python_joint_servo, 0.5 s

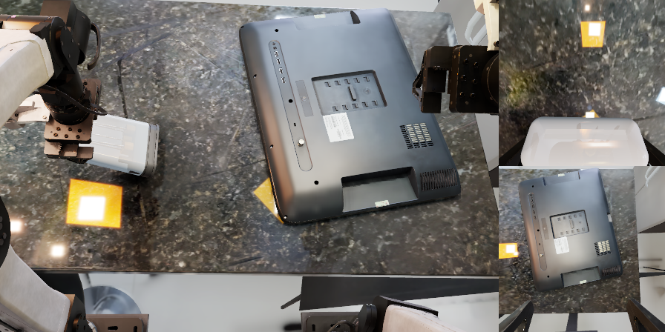R joints -13 76 97 -83 -6 -11, 274 -276 322, 48 -1 -88, -2 -100 0, 95. L joints -1 103 75 -61 -7 -92, 327 247 88, 2 13 -99, 100 2 2, 89. Camera 3 -6 716, 39 -5 -92, -1 -100 5
right.servo_j([-0.229, 1.329, 1.701, -1.453, -0.098, -0.190])
right.gripper.move(0.095)
left.servo_j([-0.010, 1.793, 1.308, -1.071, -0.123, -1.604])
left.gripper.move(0.089)

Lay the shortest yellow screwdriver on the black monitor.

left.servo_j([-0.144, 1.826, 1.384, -1.050, -0.356, -1.355])
left.gripper.move(0.049)
